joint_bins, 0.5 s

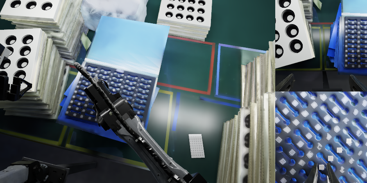R joints 53 119 109 -54 4 7, 312 88 299, 32 31 -90, 71 -71 1, 18. L joints 13 77 99 -84 7 12, 275 354 455, 47 -2 -88, -1 -100 2, 93. Camera 152 -64 943, 35 8 -93, 22 -97 0

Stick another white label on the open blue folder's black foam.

128 137 158 103 128 128 52 128 128 128 128 128 128 255
